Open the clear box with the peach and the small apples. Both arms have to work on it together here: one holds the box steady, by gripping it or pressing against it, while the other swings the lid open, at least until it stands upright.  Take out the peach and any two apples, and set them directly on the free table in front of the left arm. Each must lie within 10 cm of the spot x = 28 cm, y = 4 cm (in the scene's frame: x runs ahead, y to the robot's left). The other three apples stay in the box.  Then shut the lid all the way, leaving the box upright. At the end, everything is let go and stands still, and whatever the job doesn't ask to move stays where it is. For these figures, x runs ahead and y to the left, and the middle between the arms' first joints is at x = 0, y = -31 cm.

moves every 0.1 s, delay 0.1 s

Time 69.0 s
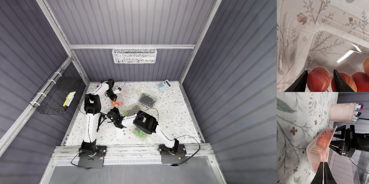C550 R446708372470534589488406532004 L437717401506600505570499428051

L499500501500506502495
L496500500499511503495
L495500500499516505500
L494501501499519505500
L496504502499515504500
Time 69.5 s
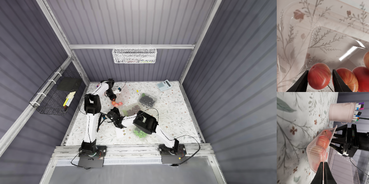C550 R446708372471534589488406532004 L435715400502600503562501422047

L499506504500511502500
L501507505500507501500
L501508505500505500500
L502508506501503500500
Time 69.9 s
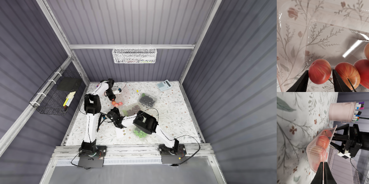C550 R446708372471534589488406532004 L434715399501600502557501418047

L502508506
L502509505
L502508505
L502508504
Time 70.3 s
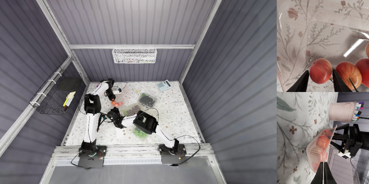C550 R446708372471534589488406532004 L434715400500600503555502417047

L502505503
L502504502
L501504502
L501502501
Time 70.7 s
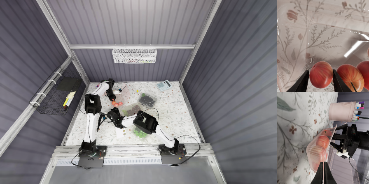C550 R446707372471534590488406532004 L435716400500600502555502416047

L500502501
hold
L500501500499500500495
L500501500499500500495
L500500500500500500493
L499497499500500500493
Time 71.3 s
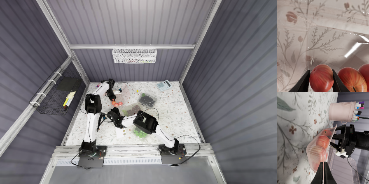C550 R446707372471534589488406532004 L435717401500600503555502416040

L500497498500500500493
L500497497499500500493
L500497497499500500493
L500497497499500500493
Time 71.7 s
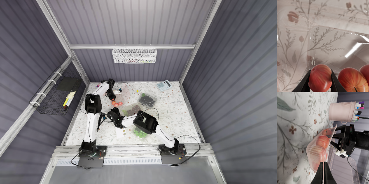C550 R446707372471534589488406532004 L435717401500600503555503416034

L500497497499500500493
L500497497499500500495
L500497498499500500506
L501483497
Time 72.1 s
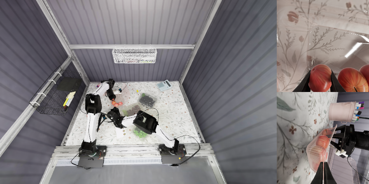C550 R446707372471534589488406532004 L435717401500600503555503416033

L502469497
L503455498503500497500
L504449498507500494500
L502455492507498493500
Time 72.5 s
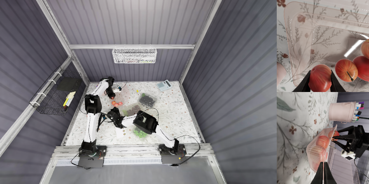C550 R446707372471534589488406532004 L435709401500600503555502416033

L499455490509496492500
L496466489508488493500
L495478491506481495500
L493488492505475496500
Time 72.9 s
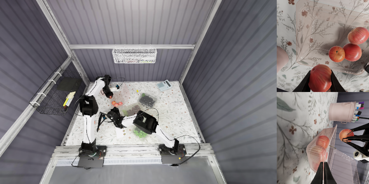C550 R446707372471534589488406532004 L432699395504600507562503421033

L492493491505473496500
L488493489505471497500
L486489491507470497500
L485487493507470498500
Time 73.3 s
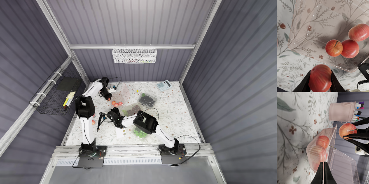C550 R446707372471534589488406532004 L428700388503600505579500439033

L485488492507470499500
L486490493506470499500
L486492491506470500500
L485492491506469500500
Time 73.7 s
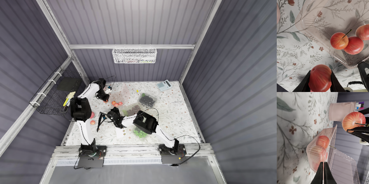C550 R446707372471534589488406532004 L424699383502600506593500463033

L483493489506469500500
L482493489506469500500
L481494488505470500500
L482495488505470500500
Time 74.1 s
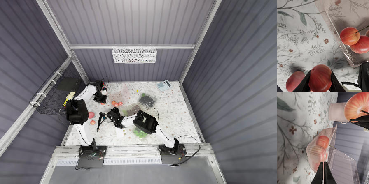C550 R446707372471534589488406532004 L419699377500600505599500487033

L482496488505470500500
L483497488505470500500
L484496489505470501500
L483499489505471501500
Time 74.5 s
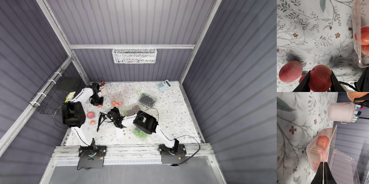C550 R446707372471534589488406532004 L414700371499600504599500515033

L483501488505471501500
L483509489505473501500
L484515491505475502500
L490521499505483502500
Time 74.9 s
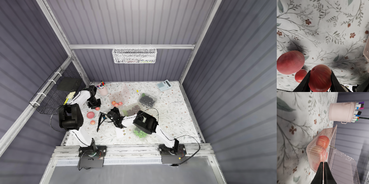C550 R446707372471534589488406532004 L408704363498600502590501543033

L494521505506489502500
L496519510507494502500
L497518510506496502500
L497516509505497502500
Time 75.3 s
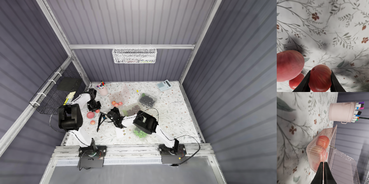C550 R446707372471534589488406532004 L408710363497600503587501550033

L497515508504498502500
L497515507503498502500
L497515505502498502500
L497515504502498502500
